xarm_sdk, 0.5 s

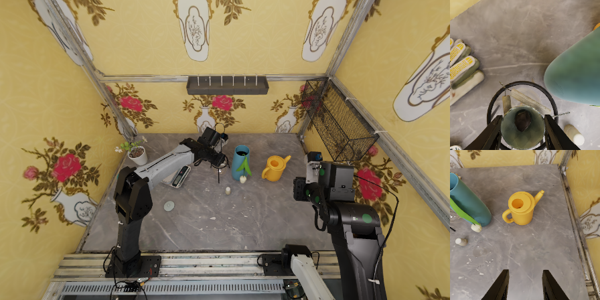R 212 -324 293, 70 -6 -71, -8 -100 0, 34. L 435 -29 146, 43 -35 -83, -63 -77 0, 44. Camera -60 -59 800, 64 0 -77, -1 -100 -1
right.set_servo_cartesian([211.8, -323.6, 293.2, 179.9, -44.7, -4.5])
right.set_gripper_position(328)
left.set_servo_cartesian([434.9, -29.0, 146.0, -179.7, -33.8, -39.4])
left.set_gripper_position(419)

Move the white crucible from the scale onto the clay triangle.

right.set_servo_cartesian([211.7, -323.6, 293.4, 179.9, -44.8, -4.4])
right.set_gripper_position(324)
left.set_servo_cartesian([433.9, -28.5, 144.7, -179.9, -33.5, -39.1])
left.set_gripper_position(22)
